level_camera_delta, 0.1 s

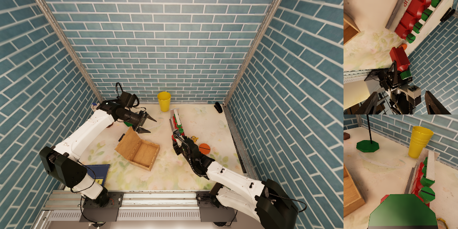R 33 633 346, -40 38 83, 85 -17 49, 46. L -107 541 369, 75 66 4, 49 -59 65, 66. Camera 801, 1 77 64, 100 -1 0

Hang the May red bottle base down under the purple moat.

R480468515514474508489 L523508522484501489501
